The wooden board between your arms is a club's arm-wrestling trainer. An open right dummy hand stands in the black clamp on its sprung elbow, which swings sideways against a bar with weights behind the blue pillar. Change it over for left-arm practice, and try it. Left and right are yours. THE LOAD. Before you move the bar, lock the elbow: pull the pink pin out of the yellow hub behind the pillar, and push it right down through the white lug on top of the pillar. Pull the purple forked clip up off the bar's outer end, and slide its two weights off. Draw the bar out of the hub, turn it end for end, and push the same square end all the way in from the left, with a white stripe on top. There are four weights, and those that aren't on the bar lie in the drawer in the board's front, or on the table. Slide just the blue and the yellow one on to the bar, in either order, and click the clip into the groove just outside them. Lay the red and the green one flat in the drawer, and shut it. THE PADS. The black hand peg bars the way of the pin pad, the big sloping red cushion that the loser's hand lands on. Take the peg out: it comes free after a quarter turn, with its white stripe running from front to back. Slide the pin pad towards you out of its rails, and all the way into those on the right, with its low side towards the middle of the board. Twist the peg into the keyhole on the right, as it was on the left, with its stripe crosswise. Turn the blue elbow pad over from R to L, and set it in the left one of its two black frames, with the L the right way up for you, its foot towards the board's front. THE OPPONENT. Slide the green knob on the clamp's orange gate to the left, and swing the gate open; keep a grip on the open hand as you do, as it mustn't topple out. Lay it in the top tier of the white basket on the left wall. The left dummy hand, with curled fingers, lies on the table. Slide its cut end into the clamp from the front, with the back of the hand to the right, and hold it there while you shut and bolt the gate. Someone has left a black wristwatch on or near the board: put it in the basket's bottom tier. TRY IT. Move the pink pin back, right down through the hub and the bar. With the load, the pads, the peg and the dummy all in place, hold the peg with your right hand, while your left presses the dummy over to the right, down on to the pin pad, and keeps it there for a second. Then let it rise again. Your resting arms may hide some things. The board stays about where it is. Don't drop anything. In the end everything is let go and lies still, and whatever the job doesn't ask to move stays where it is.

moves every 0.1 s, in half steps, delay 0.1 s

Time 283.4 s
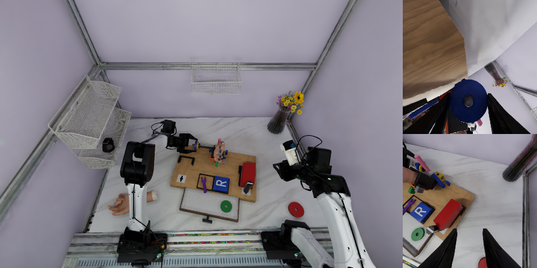C550 R588666349476570567594500533041 L497702398582554522512447584062

hold
L500498500503500503514
L501498502501500502514
L498500501501500502510
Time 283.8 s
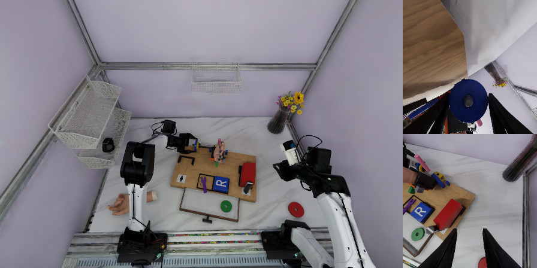C550 R588666349476570567594500533041 L497702398581554522513447584070

L494502502
L491504505
L493504503
L473486496
L456470487
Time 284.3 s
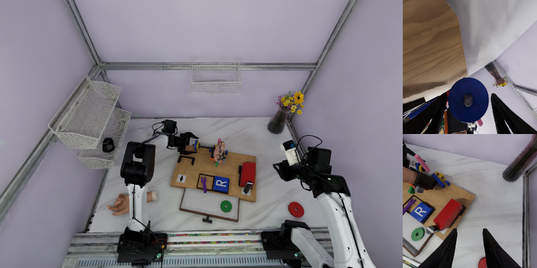C550 R588666349476570567594500533041 L498701398581554521513447584075

L441454468505504506500
L437446454509510508500
L455464436519522513500
L475486428525530518500
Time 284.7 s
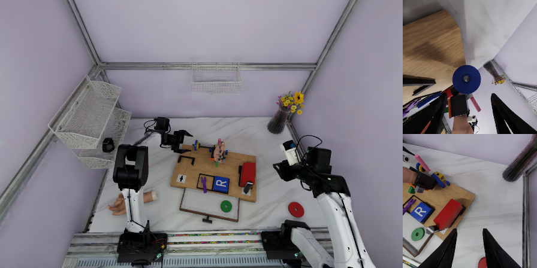C550 R588666349476570567594500533041 L490694396580555524513445582075

L487508423526536523500
L490514428530538524500
L491512435534538526495
L491510438536538525495
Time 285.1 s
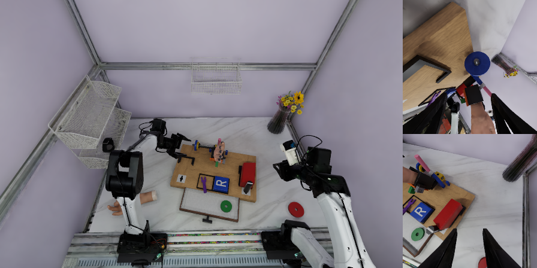C550 R588666349476570567594500533041 L486690384577560521532435569074

L496508441537540527500
L497510443537542527500
L499512444535542528500
L500514446534542526500
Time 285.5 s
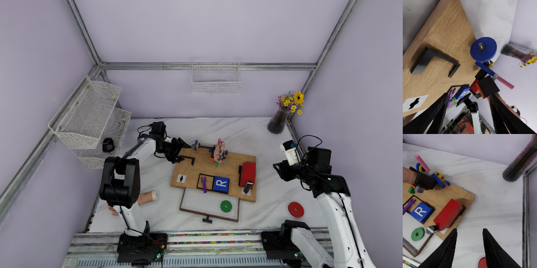C550 R588666349476570567594500533041 L486690376574565519551429548071

L500514449534542526500
L500514449534544526500
L498514450534544526495
L499514452533544525495
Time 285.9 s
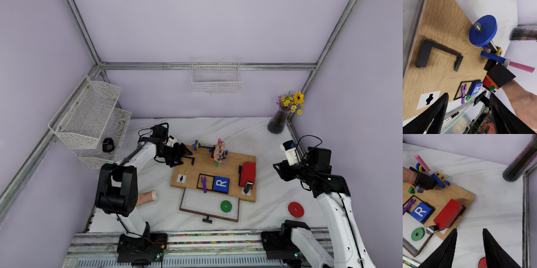C550 R588666349476570567594500533041 L486690368569570517566429524070

L499514452533544525500
L499514454533544525500
L499514454533546525500
L499514457531546526500
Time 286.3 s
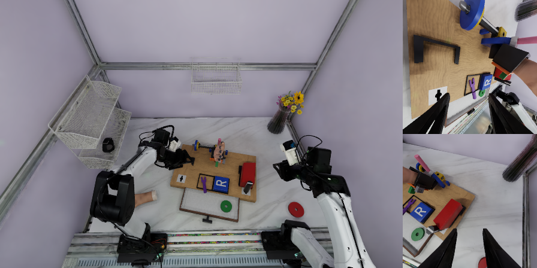C550 R588666349476570567594500533041 L487690361565575516576435497066

L499514457530546524495
L499516457530546524495
L497516458530546524500
L498516460530546524500
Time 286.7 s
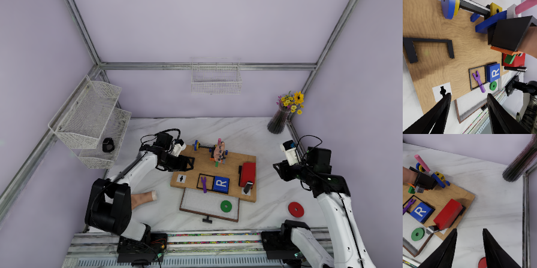C550 R588666349476570567594500533041 L488690355560579515579446471062

L498514463529546526500
L499516464527546524500
L499516464527548524500
L499516464526548525500
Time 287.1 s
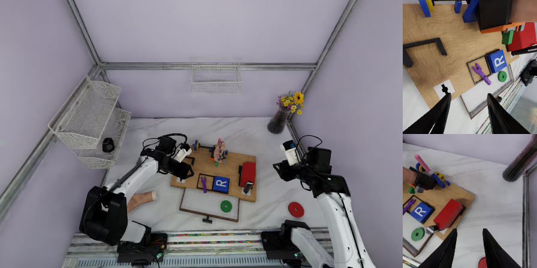C550 R588666349476570567594500533041 L488690349555582515575461446062

L498516466526548525495
L498516468526548525495
L498516468526548525500
L499516470526548525500
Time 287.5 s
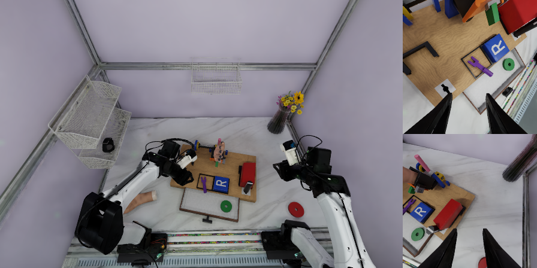C550 R588666349476570567594500533041 L489690344549586516563477426057

L500516472526548525500
L499516473525548524500
L497516474523548525500
L498516476523548525500
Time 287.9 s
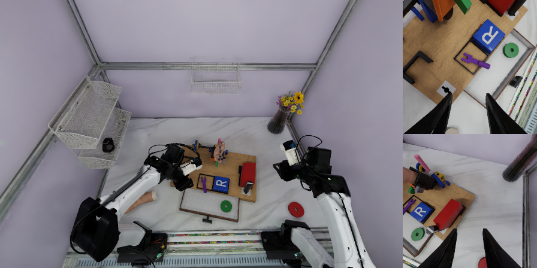C550 R588666349476570567594500533041 L490691340545588517547493412057

L501516476523550525494
L500516477523550525494
L501516479521548526500
L499516480523548528500
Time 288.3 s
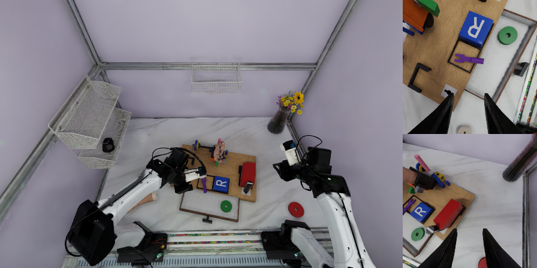C550 R588666349476570567594500533041 L492691336540590519522510403052

L500516482523548528500
L499516483521548526500
L500516484521548526500
L501516486520550528500
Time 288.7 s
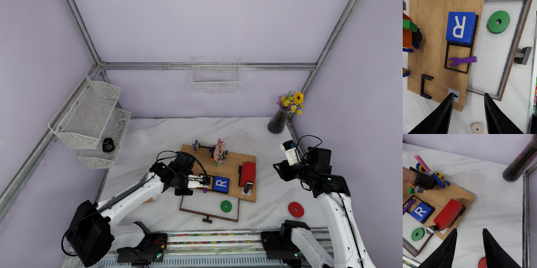C550 R588666349476570567594500533041 L493692333534592521497523403052

L501516486520550528495
L503516487520550528495
L502516490520550528500
L504516492520550528500
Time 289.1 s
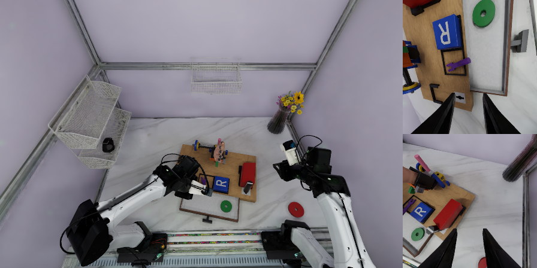C550 R588666349476570567594500533041 L495692331530592524471533410047

L505518493520548530500
L506518495520548530500
L509520498518548532500
L510518502518548532500
